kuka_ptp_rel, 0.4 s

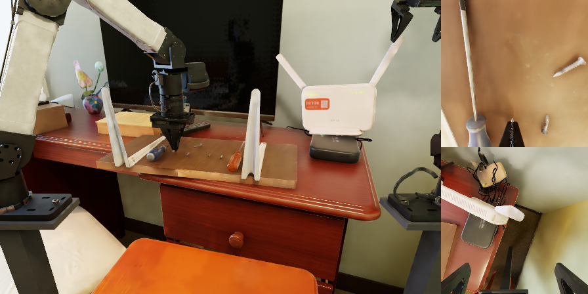R joints -12 78 97 -84 -5 -11, 278 -447 310, 45 0 -89, -1 -100 0, 95. L joints -46 113 79 -55 -3 -36, 259 142 42, 5 2 -100, -19 -98 -3, 2. Camera -408 1 289, 94 2 -35, 2 -100 -1

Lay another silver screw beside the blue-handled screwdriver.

R: GRIP(94.6)
L: PTP_REL {A1 -0.21, A2 0.79, A3 -1.72, A4 2.56, A5 -0.22, A6 0.21}
L: GRIP(0.0)
